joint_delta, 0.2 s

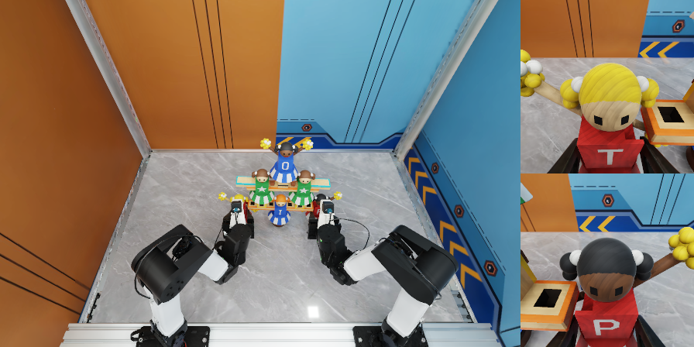R joints 38 102 26 59 37 11, 369 -144 84, 97 0 -25, 0 -100 0, 53. L joints -40 103 27 58 -38 -12, 370 132 87, 97 -1 -24, 0 -100 1, 53. Camera -122 63 883, 64 0 -77, 0 -100 0

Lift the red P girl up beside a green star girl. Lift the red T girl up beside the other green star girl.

R517464475472520510501 L480466475475466489501
